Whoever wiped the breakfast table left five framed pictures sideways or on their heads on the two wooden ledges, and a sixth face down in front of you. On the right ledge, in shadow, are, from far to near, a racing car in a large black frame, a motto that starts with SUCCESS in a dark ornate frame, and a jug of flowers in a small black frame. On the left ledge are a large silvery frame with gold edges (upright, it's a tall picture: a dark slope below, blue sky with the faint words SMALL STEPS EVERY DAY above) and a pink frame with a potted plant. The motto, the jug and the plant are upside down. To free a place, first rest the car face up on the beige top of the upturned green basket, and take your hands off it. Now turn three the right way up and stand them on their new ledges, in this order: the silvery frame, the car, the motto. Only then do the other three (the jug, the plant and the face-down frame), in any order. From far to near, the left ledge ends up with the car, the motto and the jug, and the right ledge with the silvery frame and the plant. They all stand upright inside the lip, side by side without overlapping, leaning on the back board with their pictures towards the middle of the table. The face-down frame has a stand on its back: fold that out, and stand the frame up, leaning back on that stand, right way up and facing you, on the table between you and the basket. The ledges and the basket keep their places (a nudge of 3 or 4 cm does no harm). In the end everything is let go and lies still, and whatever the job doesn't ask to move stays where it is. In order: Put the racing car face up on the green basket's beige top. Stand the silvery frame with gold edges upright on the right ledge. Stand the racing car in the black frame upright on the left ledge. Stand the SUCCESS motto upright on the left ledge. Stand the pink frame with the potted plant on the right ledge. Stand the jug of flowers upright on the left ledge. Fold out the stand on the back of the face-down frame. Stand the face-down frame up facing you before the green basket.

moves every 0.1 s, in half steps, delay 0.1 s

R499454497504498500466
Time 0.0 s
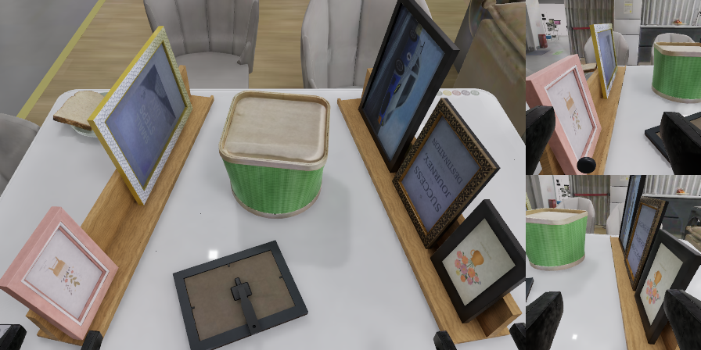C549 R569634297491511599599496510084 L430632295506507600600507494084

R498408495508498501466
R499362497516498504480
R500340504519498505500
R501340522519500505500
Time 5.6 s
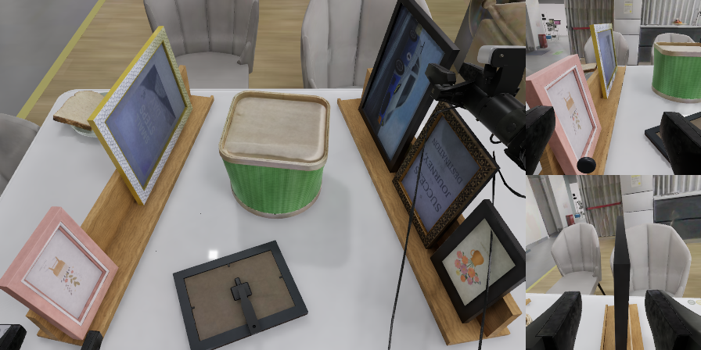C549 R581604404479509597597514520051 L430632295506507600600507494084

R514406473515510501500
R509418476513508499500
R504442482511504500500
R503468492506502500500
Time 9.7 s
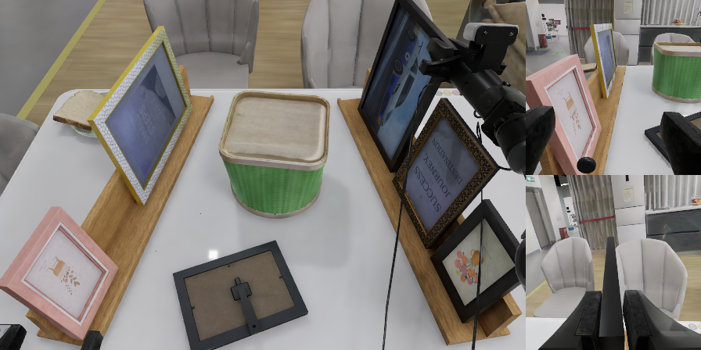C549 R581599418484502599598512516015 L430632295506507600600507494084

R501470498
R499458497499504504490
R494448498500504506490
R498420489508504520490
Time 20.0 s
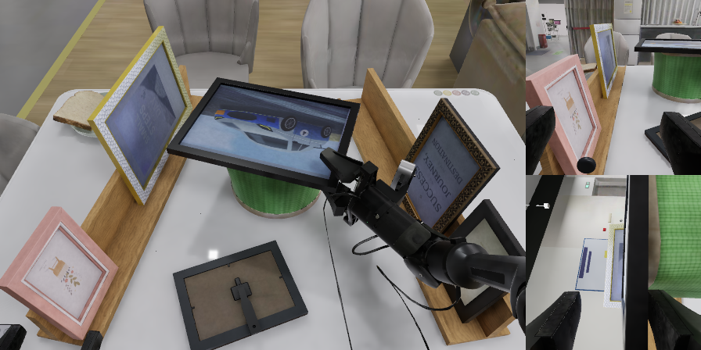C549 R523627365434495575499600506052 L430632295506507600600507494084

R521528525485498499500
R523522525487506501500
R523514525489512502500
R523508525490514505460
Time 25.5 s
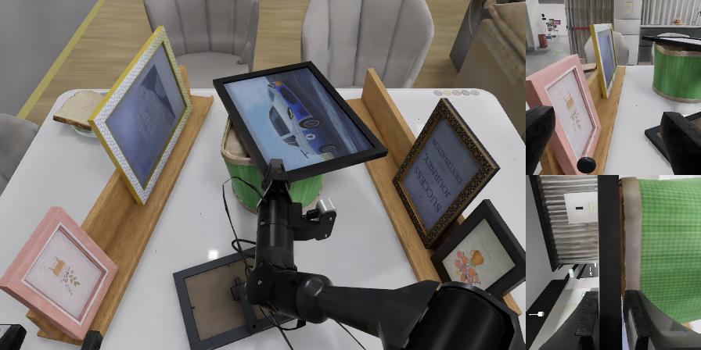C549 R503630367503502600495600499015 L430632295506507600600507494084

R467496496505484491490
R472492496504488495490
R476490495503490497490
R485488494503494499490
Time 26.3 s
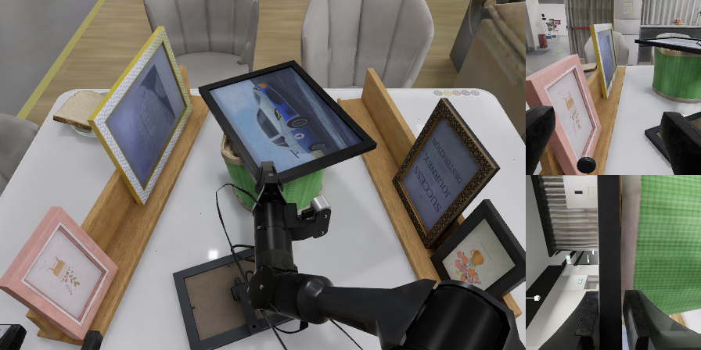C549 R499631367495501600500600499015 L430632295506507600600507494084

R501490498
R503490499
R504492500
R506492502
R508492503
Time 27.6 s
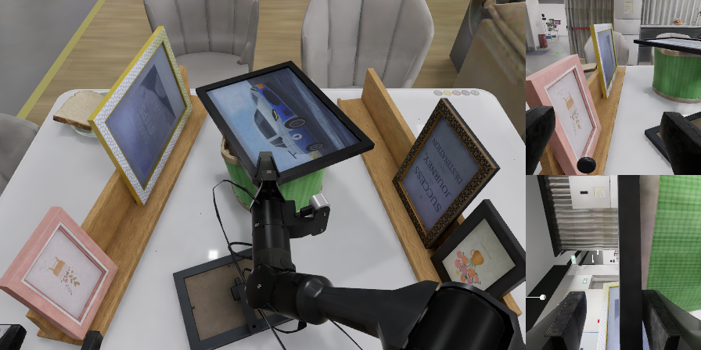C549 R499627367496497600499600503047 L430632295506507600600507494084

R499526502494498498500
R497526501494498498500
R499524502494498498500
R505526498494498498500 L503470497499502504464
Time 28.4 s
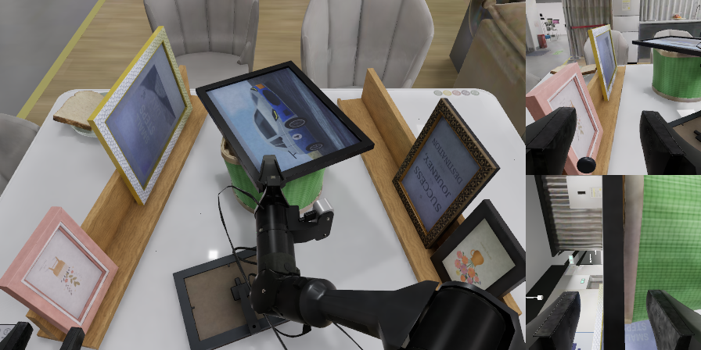C549 R500631366495500600500600500053 L430625294506509599599511493049

R531498490 L511410504498504506500
R540494489 L511398510496504505500
R535492492 L510414508498504506500
R538490490 L506418519496502505500
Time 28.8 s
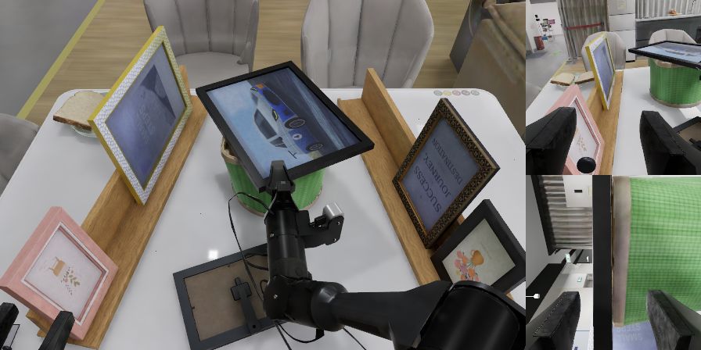C549 R505633364494501600501600499053 L432611295508512599598516490049

R543490488 L503420531492498504500
R550490486 L502410541489498502500
R542490490 L501422532493498502500
R541492492502502501500 L499430542492498499500
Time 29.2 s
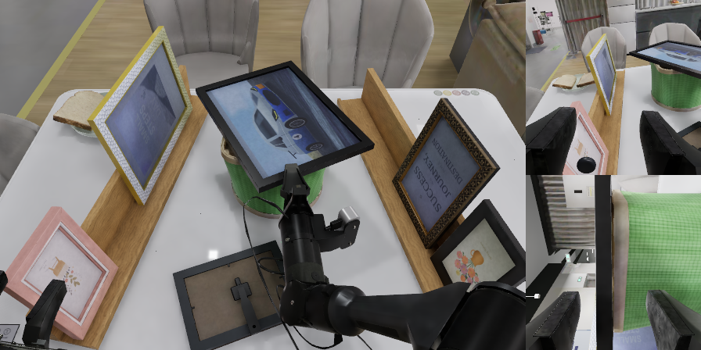C549 R510632362494501600500600499053 L432602300507518598598518489049

R542496490 L499436555488496498500
R547500489 L497432565486496497500
R538502490500502500500 L496440552491496497500
R539494497498502499495 L493444553491496497500
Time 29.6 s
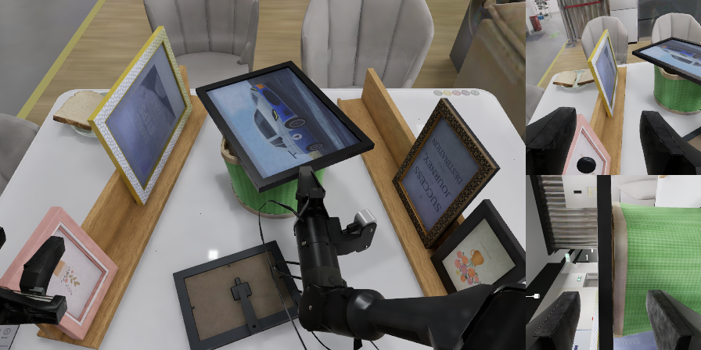C549 R516632360493502600501600498053 L431594309506527596598517489049

R542486503496502499495 L491446560489496496500
R544486508492502497500 L491442571487498495500
R534494506492502497500 L497450550493500495500
R533488510491500497500 L497450550494502493500
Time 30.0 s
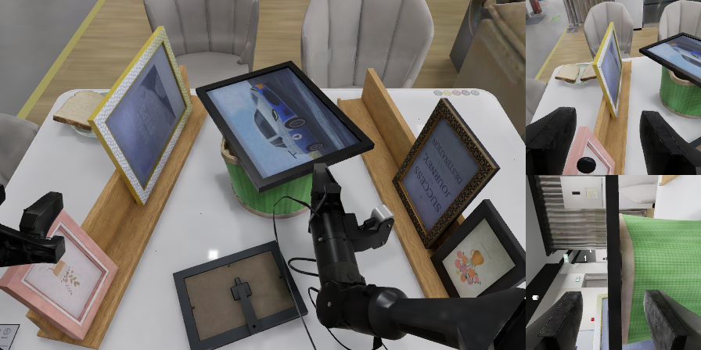C549 R522629361493504600501600496049 L429589322503538592598515490049

R536478513488498498500 L496448556493502491500
R542470520486498497500 L495438566491502490500
R532478516491500497500 L501446545495502492500
R529470519490498498500 L501446543497504490500
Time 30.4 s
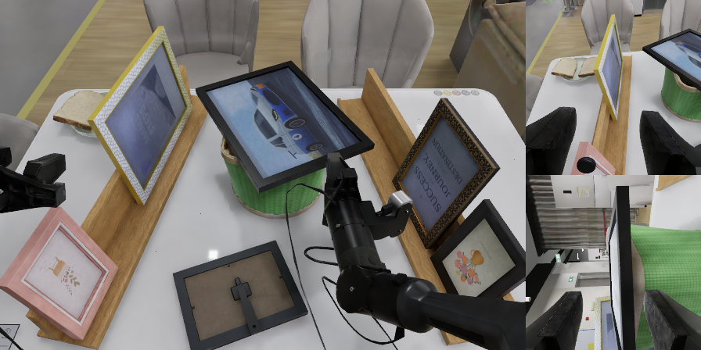C549 R527626362491510599501600491049 L427586332504546589599512489049

R532456524492496499500 L502442548496504488500
R538444531489496500500 L499434559497506486500
R528458523492498499500 L505442538500506489500
R527454525491496501500 L506440536502506490500
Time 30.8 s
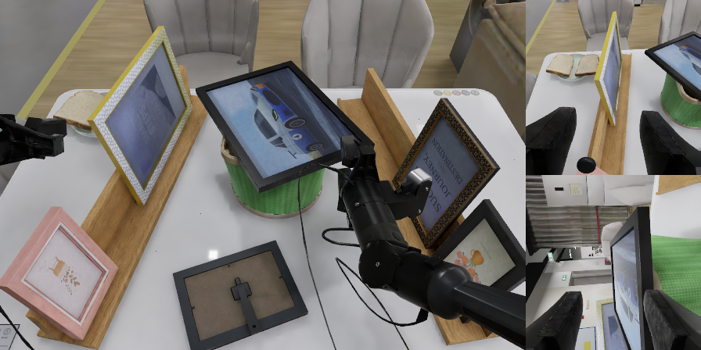C549 R532619366489514598502599486049 L425582344507552585599506489049

R530448528490496503500 L506436541502508488500
R539436533490494505500 L504426553503508486500
R527452525492496504500 L510434531504508489500
R528452523492494504500 L512434530507508488500
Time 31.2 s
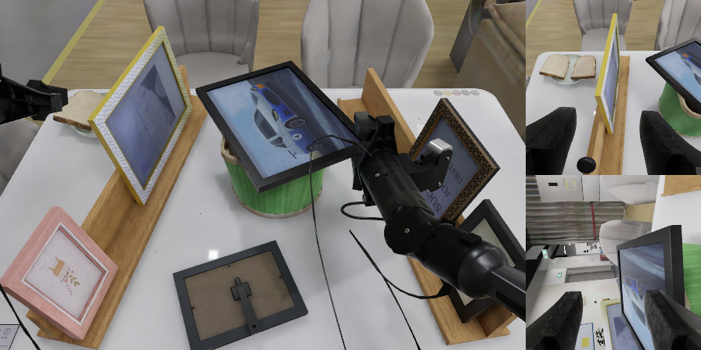C549 R537610370486518597502598482049 L422580356510555583599500487049

R527448525492492504500 L513430535509510486500
R533436531492492505500 L511422545512510485500
R525448524494494504500 L515428523511508487500
R522452521494492504500 L516436521513508488500
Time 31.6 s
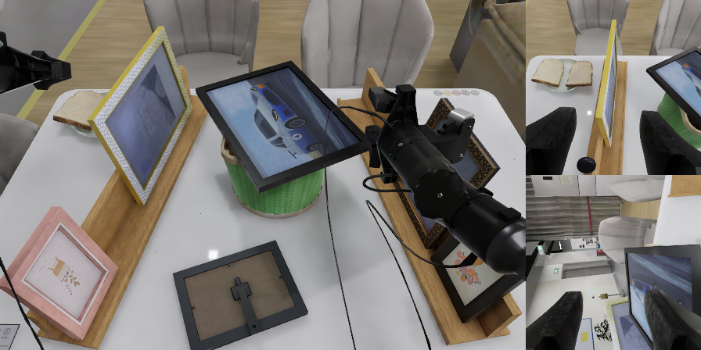C549 R542601374482521596503598479049 L420579368515557581599496485049

R521452523495492509500 L516440527515510488500
R526446527494490511500 L513438539517510487500
R519458524494492511500 L517438523517510489500
R520470527494492511500 L519450513514508490500
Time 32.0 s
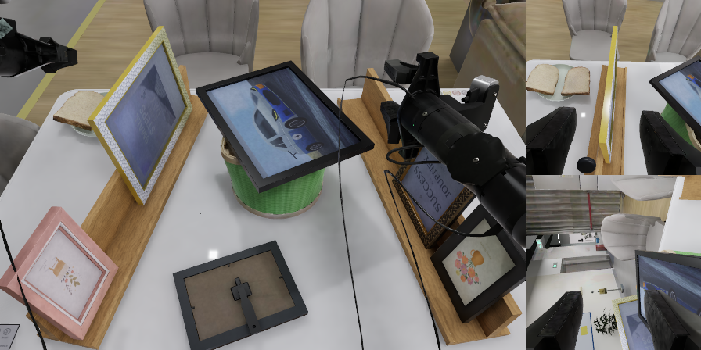C549 R548590378478522595504598478049 L417583382519556581598491483049

R521478531494492511500 L520458509512510490500
R525474535494490511500 L520464516514510490500
R517478530496492511500 L522454504514510492500
R505486517496494511500 L524460492513508494500
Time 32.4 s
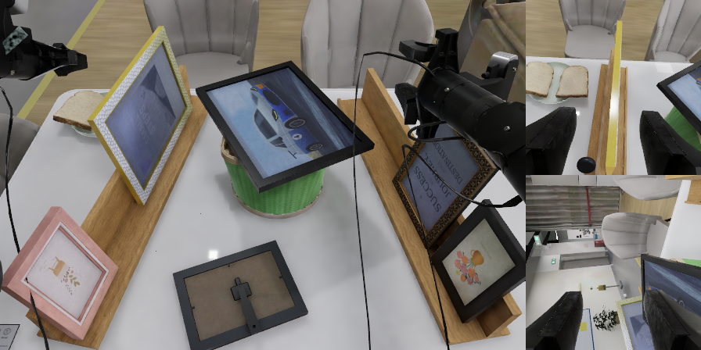C549 R553586382475523594505597477049 L415594392522558579597486483049

R493494508498496512500 L528464483514506497500
R490498505497496514500 L530466481516506497500
R490498505497496514500 L530446481520506499500
R492498505497496514500 L532432478522506499500
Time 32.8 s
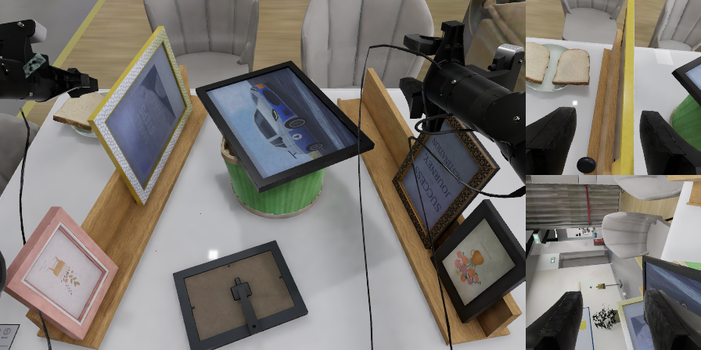C549 R553586383474524594505597477049 L414606394522562575597484484049

R492498505497496514500 L538422473524506498500
R492498504498498510500 L539420474524506498500
R496498500499498508500 L539414474525508496500
R496498500 L539406476525508496500
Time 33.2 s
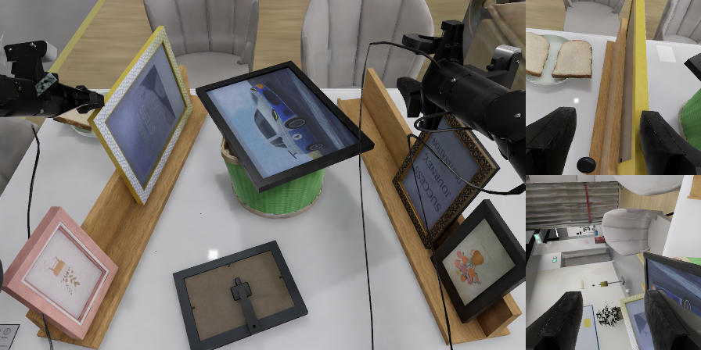C549 R552586383473523593501597476049 L414614394522562575598485484049

L538412473522508498500
L538418473518508496500
L538420473516508497500
L538426473514508497500
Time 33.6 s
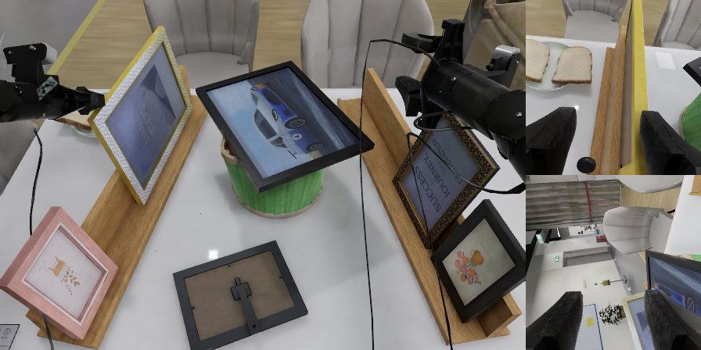C549 R552585384472523593500597476049 L414614395522559578598485484049

L538430473514508497500
L539436474513510499500
L539436474511510498500
L539434474510510497500
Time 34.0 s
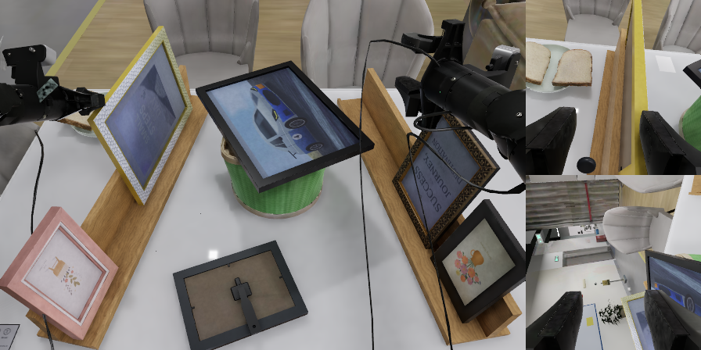C549 R552585384472523593500597476049 L414614395521557579598485485049

L539434474510510497500
L540434472509510499500
L540436472509510499500
L539436474507510498500
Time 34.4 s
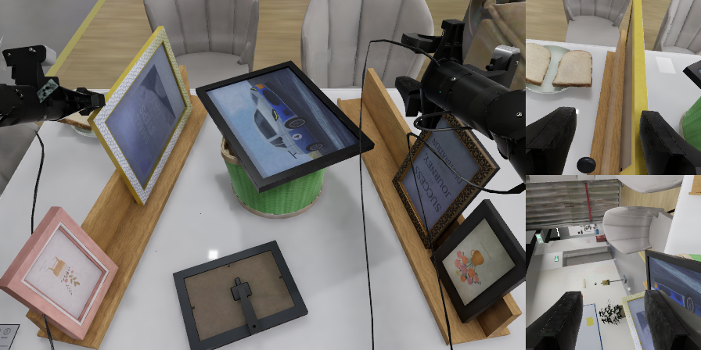C549 R552585384472523593500597476049 L414614395521557580598485485049

L534438476507510498500
L522442480510506497500
L509446488510502497500
L500458496510498497500
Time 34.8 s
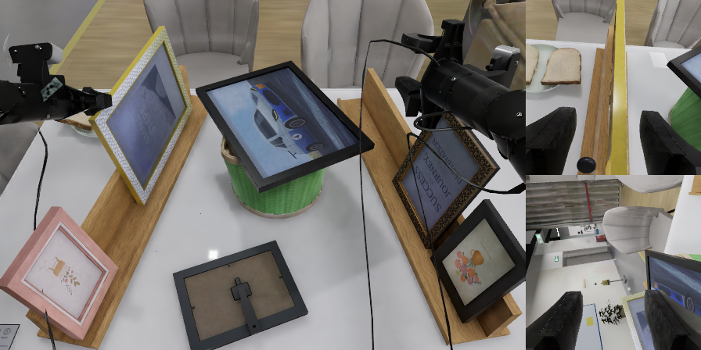C549 R552585384472523593500597476049 L419610392525557578597485479049

L496478500
L495490502
L495496502
L497496503
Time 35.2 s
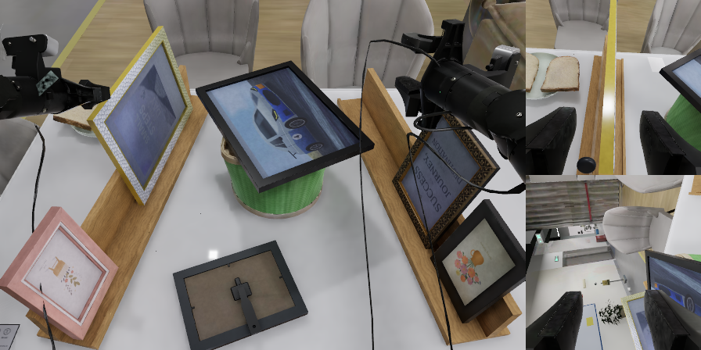C549 R552585384472523593500597476049 L420607391526555580597486479049

hold
hold
hold
hold
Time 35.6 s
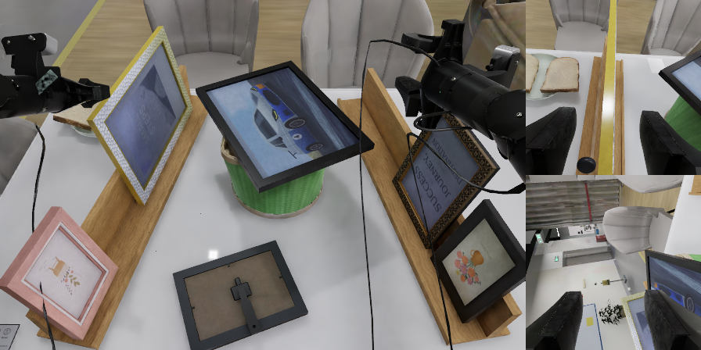C549 R552585384472523593500597476049 L420606391526554580597485479049

hold
L500514506503500503500
L502524511504498506500
L504542512
L509548510
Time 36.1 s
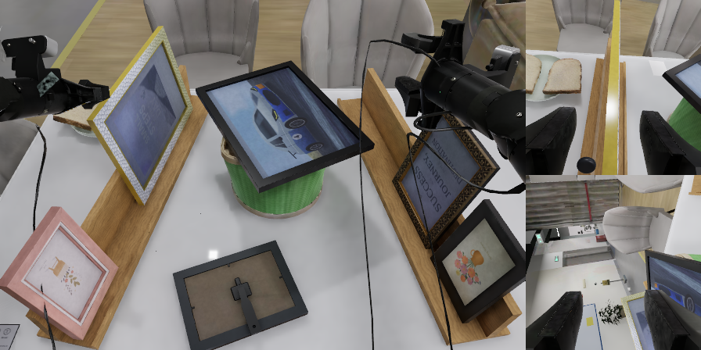C549 R552585384472523593500597476049 L419608392524553581597486481049

L512544507
L512536507
L509532505497504503500
L509530503
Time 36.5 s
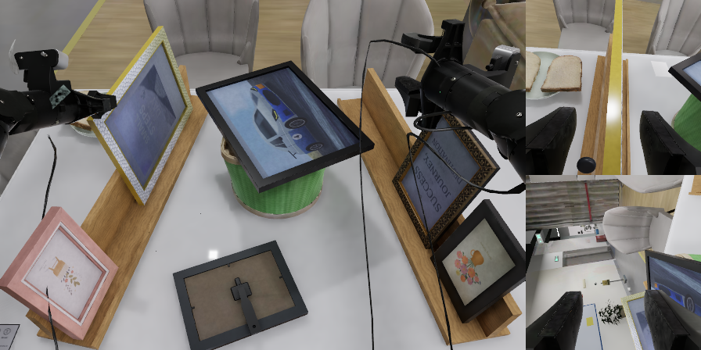C549 R552585384472523593500597476049 L420614394523553582597487481049

L508532503
L508530501
L508530501
L508530501
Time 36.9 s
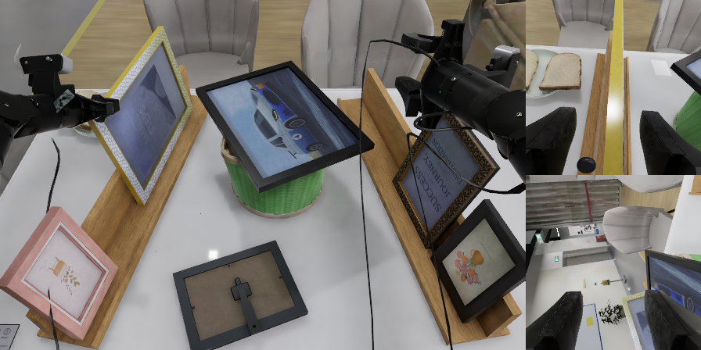C549 R552585384472523593500597476049 L420616394523553581597487481049

L508530501
L508524501
L507520498
L507516498
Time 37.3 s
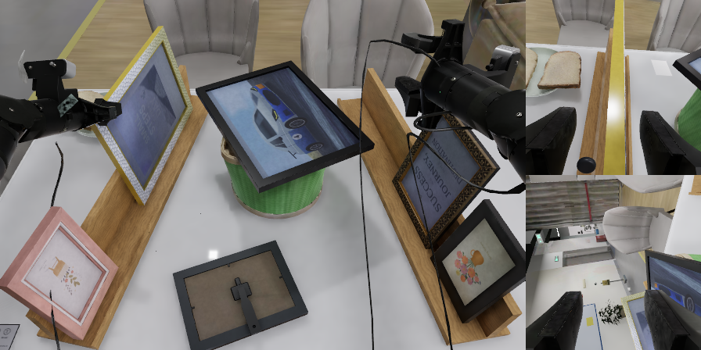C549 R552585384472523593500597476049 L421618395523553581597487481049

L507514498
L507514498
L507514498
L505512498
L503510497
L501506498
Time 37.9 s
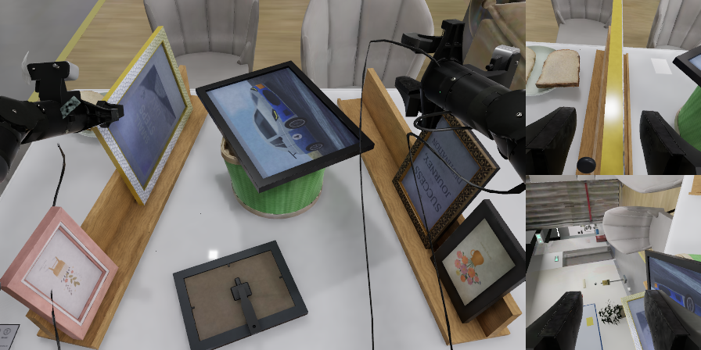C549 R552585384472523593500597476049 L421620395524554581597487480049

hold
hold
hold
hold
L501500498500500500460
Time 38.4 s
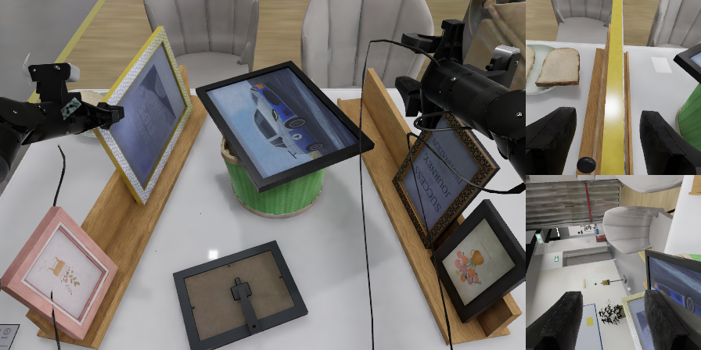C549 R552585384472523593500597476049 L421620394524554581597488480049

L501500498500500500460
L500500500500500500466
L500498500500500500485
L498498499500500500486
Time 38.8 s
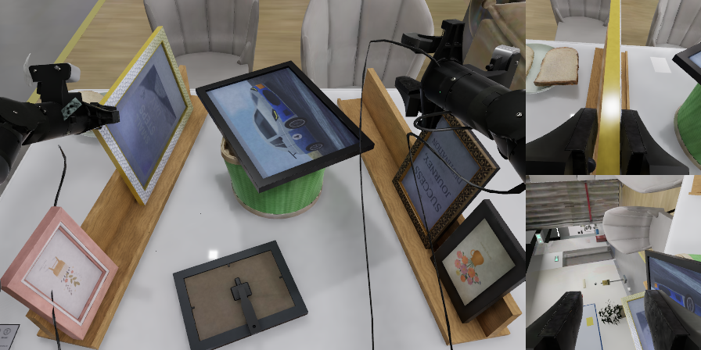C549 R552585384472523593500597476049 L422620394524554580597487480014

L498498499500500500486
L498490499
L499480502502498501490
L502468501
L500458500
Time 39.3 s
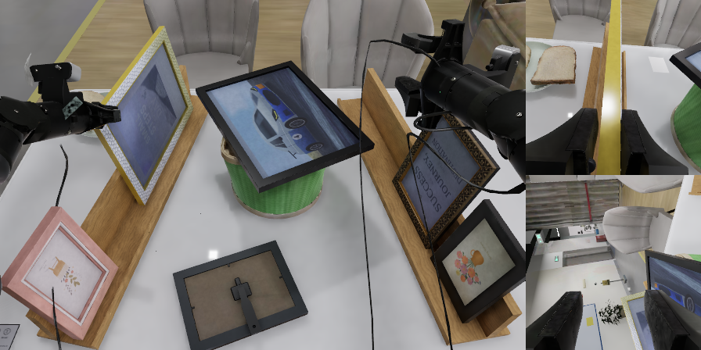C549 R552585384472523593500597476049 L423620394525555580597486479014

L504444500
L510430497506498500490
L507438498507498498490
L504448501509498499490
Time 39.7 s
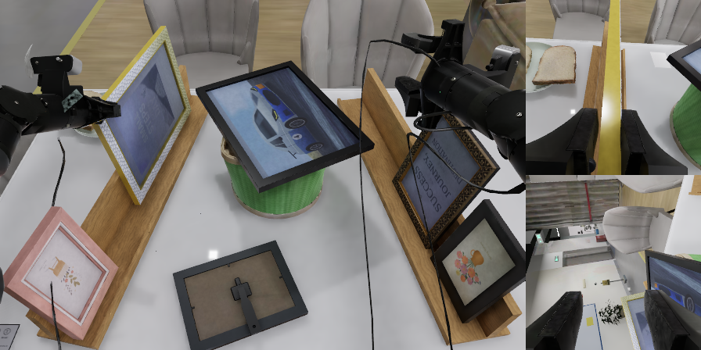C549 R552585384472523593500597476049 L423617394525558578597487479014

L501452503511496498490
L500454504511496498490
L500454504511496498490
L500454504511496498490
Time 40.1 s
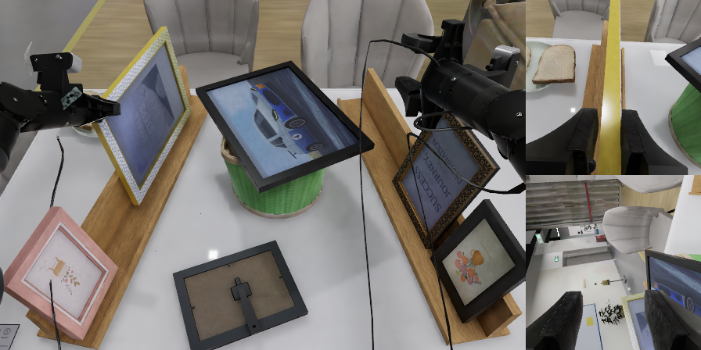C549 R552585384472523593500597476049 L423617393525558577597487479014

L500458504511496498490
L499460504511496498490
L497466503511496500490
L496470505511498500490
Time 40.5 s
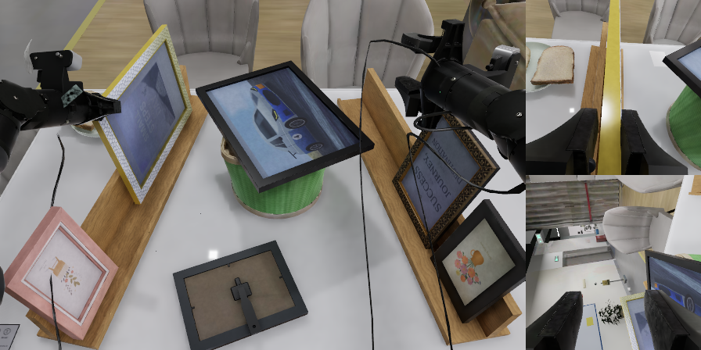C549 R552585384472523593500597476049 L424615393525558578597486479014

L496476505509498499490
L497486503
L497494501
hold
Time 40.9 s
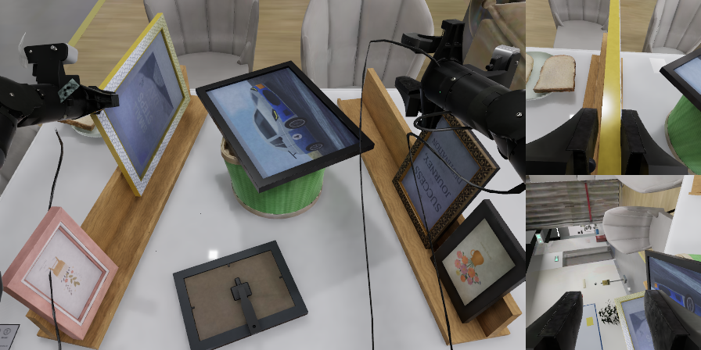C549 R552585384472523593500597476049 L424612394524554580597487480014

L498504499
L498504499
L500504500
L500504500
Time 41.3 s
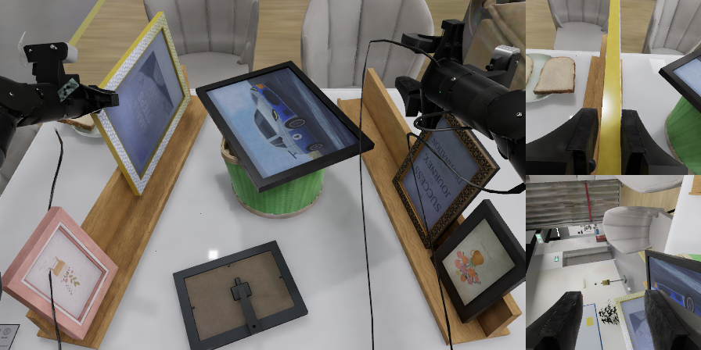C549 R552585384472523593500597476049 L424611394524554581597487479014

L500504500
L500504500
L500504500
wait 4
R501500498500500500512 L501480496502498490490
R503500499500500500512 L504456495504494478490
R503500499500500500506 L499430491508490471490
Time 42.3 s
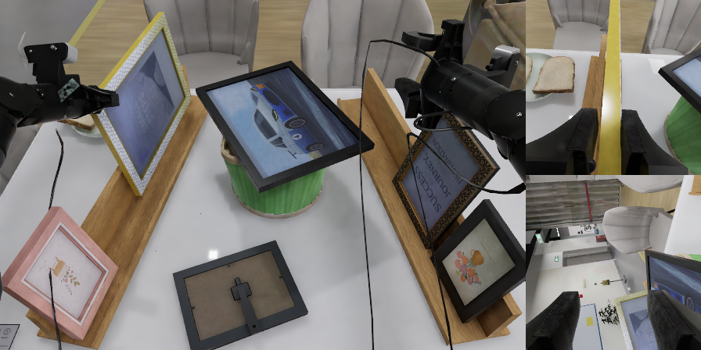C549 R552585384472523593500597476057 L424611394525553581597485480014

R505500498 L494406487511486466490
R505500498 L488392485515482465490
R505502498 L485390484515480465490
R503502497 L490424488511486476490
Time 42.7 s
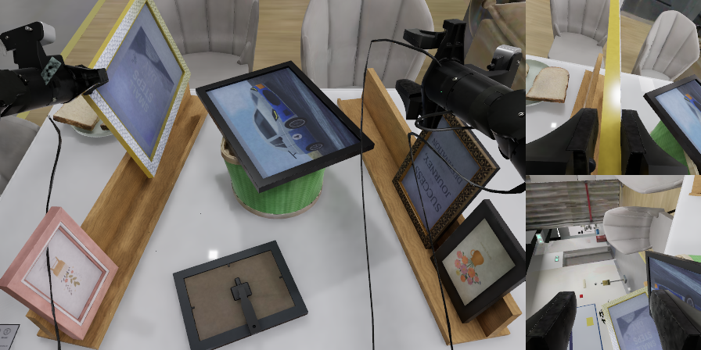C549 R553585384472523593500597476060 L424599393526545586595470487014

R503500497 L491430490510484474490
R503502497 L492430493510480472490
R504502495 L498426495511478464490
R504502495 L504418495514476462490
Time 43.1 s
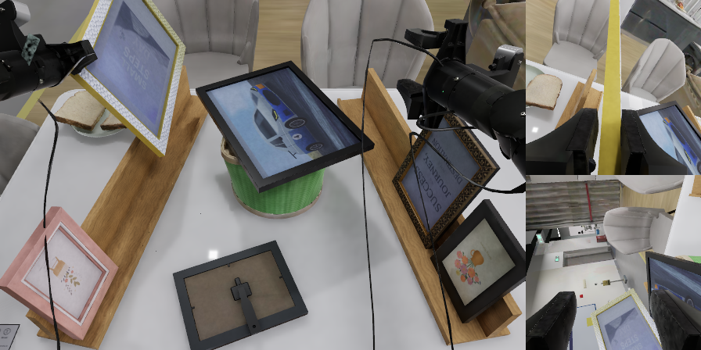C549 R553585384472523593500597476060 L423589392524538590590457494014

R503498497 L520424497512480462490
R503496497 L537432497511482459490
R503494497 L553448500506486460490
R503494497 L561462503504488459490
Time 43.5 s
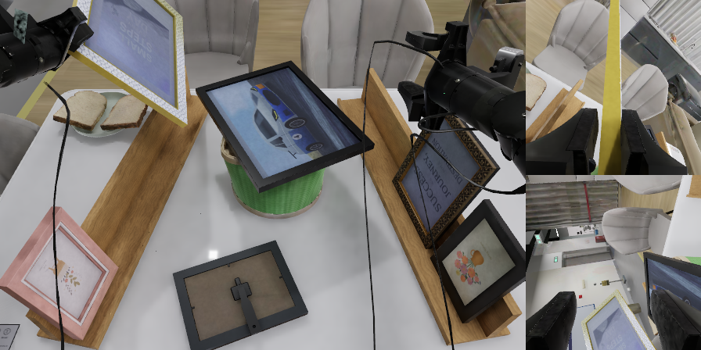C549 R554586384472523593500597476060 L427579391521530593578438503014

R503494497 L568472506504490459490
R501494498 L573478510504490459490
R501494498 L575482511504492461490
R500494500 L577488511503494463490
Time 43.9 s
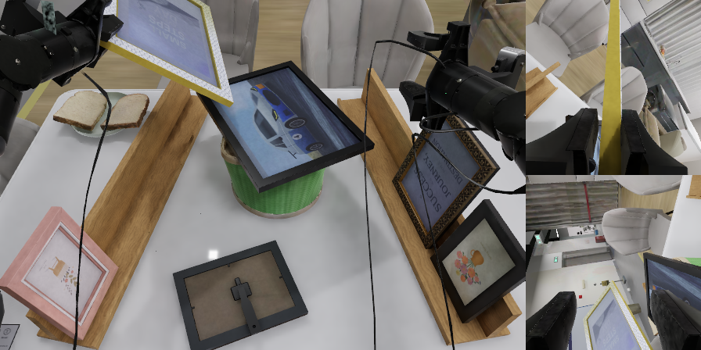C549 R554586384472523593500597476060 L441578391523528593561421508014

R500494500 L552490510503494474490
R499492502 L552496515505494474490
R499492504 L557502519503494474490
R499494504 L546502519504494478490
